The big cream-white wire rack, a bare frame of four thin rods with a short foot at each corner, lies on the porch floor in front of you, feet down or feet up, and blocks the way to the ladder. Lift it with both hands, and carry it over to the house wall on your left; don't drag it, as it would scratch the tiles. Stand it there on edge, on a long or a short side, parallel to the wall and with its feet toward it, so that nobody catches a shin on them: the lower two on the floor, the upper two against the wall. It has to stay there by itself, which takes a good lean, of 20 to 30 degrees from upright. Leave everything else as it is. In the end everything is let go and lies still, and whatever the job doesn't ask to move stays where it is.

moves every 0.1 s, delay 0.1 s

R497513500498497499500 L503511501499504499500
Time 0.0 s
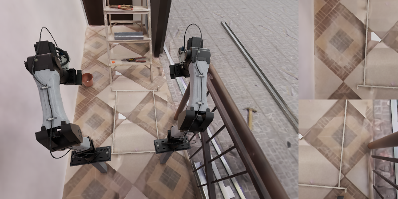C555 R551643394496589545599497516092 L416641374494587548599499513092

R494525500497494498500 L506523503498507498500
R492535499496491497500 L511533503498511497495
R489535497497489496500 L514534502499514497495
R489532495498488496500 L516530500500515497500
R490532494498488496494 L517530500500515496500
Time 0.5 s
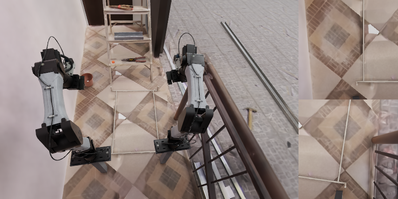C555 R548657394494592538597497524092 L418654375500590544600497506088

R490534494498488496494 L517531500500516496500
R490536494498487496500 L518533499500516495500
R492526495499490496500 L516523499501514496500
R493525494499490496500 L517522499502514496495
R492528494500489496500 L517525500503514496495
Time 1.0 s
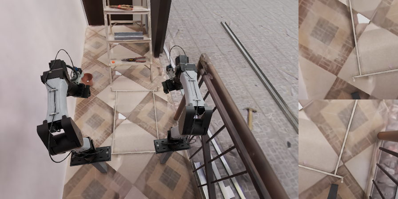C555 R544673392492595531593496537087 L422668374510591539599492492087

R491534492499488496500 L519532498502515496500
R493526493499490497500 L517524498501513496500
R493526494499490497495 L517523498502514496500
R492529495500489497495 L517525501503514496500
R490536492498488497500 L520533498501516495500
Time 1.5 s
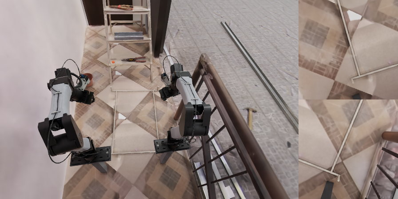C555 R541687389492596527588494548084 L426681374518591537597489479084

R493527493498490497500 L518526498500513495500
R493529494498490497500 L517528498500513495495
R492534495498489496500 L518530499501514495495
R491541491496488496500 L520536497500516494500
R493532492496490497500 L517528496500513494500
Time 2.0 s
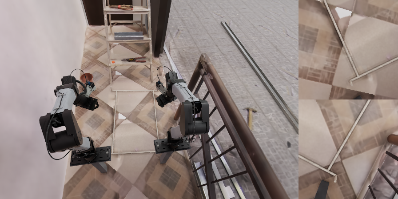C555 R537701387491597523581493559083 L430694373527590533593486466079

R494531492497490497495 L517528496500513494500
R493534493498490497495 L518529497502514495500
R492540489496488496500 L520536495500515494500
R494532490496490496500 L518528494500513495500
R494531490497490496500 L518527494500513494500
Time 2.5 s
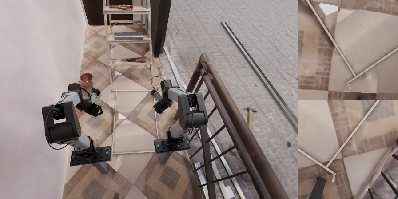C555 R534716383492598517573494569078 L435708371534590527586481453079

R494533491498490497500 L518529495502514494500
R493540487496488496500 L520536492500515494500
R496531488496490497500 L518528491500513494500
R496531487496490497495 L518527491500513494493
R495533488497489497495 L519529492502514494493
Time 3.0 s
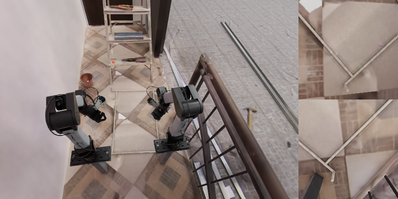C555 R532730379493599513564494577077 L439722369541589521579477442078

R494540483496488496500 L521535488501515493500
R496531484496490496500 L519526488500512494500
R497529484496490496500 L519526488500512494500
R496531486498489497500 L520528490502513494500
R496538481496487497500 L522535485500515493500
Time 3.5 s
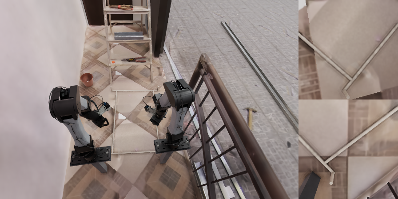C555 R529744374495599509554495584074 L444735366546587515569475432073

R498530481496489497500 L519526485500512493500
R498529482496489497495 L518525486501512493495
R496531484498489497495 L519528487502513493495
R497537479497487496500 L522534484501515493500
R499528480496490496500 L519525485501512494500
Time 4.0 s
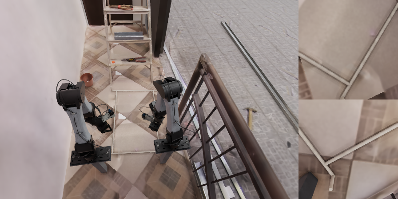C555 R527758368496600506541496591069 L449749360551585507557472423069

R500527481497490497500 L519524488502512494500
R497530485499489498500 L519526490503512493500
R497536479497487497500 L522533485502514493500
R498528483497489497500 L518524491503511493500
R496528490500489499495 L518524493504511493500
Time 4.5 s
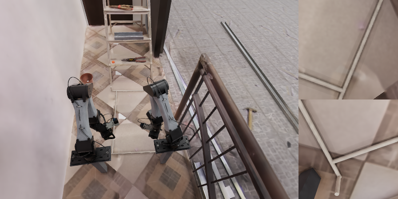C555 R527771357500600500528500596069 L455763353555584498544469416069

R494532492502489500500 L518527493504512493495
R495538485500487499500 L521533489503513493500
R498529486499490498500 L518524490503511494500
R498528488500490499500 L517523490503510493500
R497531488501489500500 L518527489504510493500
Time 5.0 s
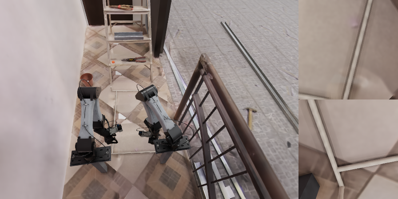C555 R526784352501600500515500599065 L460775349557582493531470410064

R499536483500488500500 L519532486504511493500
R500529485500490499500 L517524485502510493500
R500524489500492500500 L515519488502509494500
R499521493501493501500 L513516493504508494500
R500520493501493501500 L513515493503507494500
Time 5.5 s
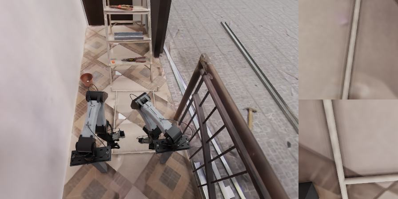C555 R526796345501600500503500600065 L464787344558580488520472406064

R501518492501493500500 L511513491502506494500
R500515494501494500500 L510510494502505494500
R499512496501495500500 L510508496502504494500
R498511498501496501500 L510506497502504494500
R497510499501497501500 L509506497502504495500
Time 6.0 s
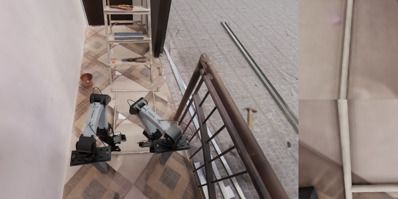C555 R528801341502600499496501600065 L466793340559580486514473405064

R498510498501497501500 L509505496502504495500
R498510498501496501500 L509505496502504495500
R498509499501497501500 L508504497502503495500
R498506500 L507502499502502495500
R497504502 L507500500501502495500
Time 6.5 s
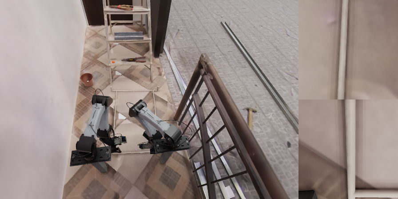C555 R528804339502600499494501600065 L467796338559579485511474404064

R497504503 L507499501501502495500
R497504502 L507498501501502495500
R497503502 L506498500501502496500
R498502502 L506498500501502496500
R499501501 L505499500501501496500
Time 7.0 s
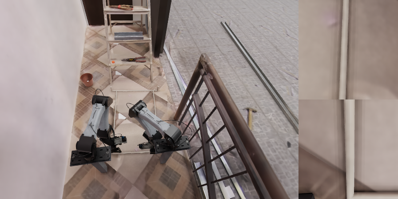C555 R528805340501600500493500600065 L468796339560579485510474404064

L503499500
L502499499
hold
hold
hold
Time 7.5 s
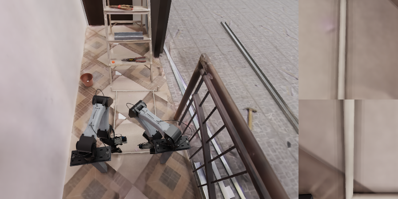C555 R528805340501600500492500600065 L469795338563577485509474404064

hold
R500515500500500500481 L504511498500500501491
R500526500500500500481 L508520496500500501491
R502530499500500499491 L510524491498499501495
R503522498 L507518491497498501500
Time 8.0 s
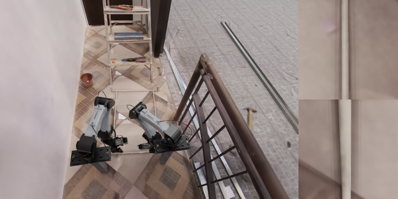C555 R527811340500600501492499600046 L471799338562577486506477403056

R502517498 L506515495497497501500
R502515498 L506514498498497501500
R503513498 L506513498498497501500
R503511498 L504511497497497501500
R503509498 L503509497497497501500
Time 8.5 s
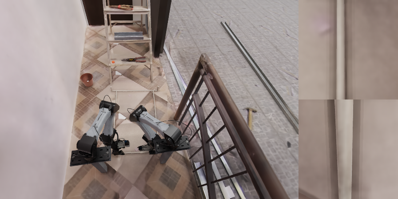C555 R527818340499600502491498600046 L473806336562577485506477403055

R503509499 L503508499498497501500
R503508499 L503508499
R503508498 L503508499
R503506498 L503507499
R503505498 L502504500
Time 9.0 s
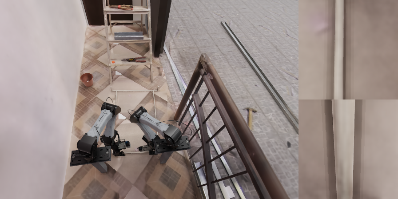C555 R527822340499600502491498600046 L475809335562577485507476403055

R504504497
R505504497
R504504497
R505504497
R505504497
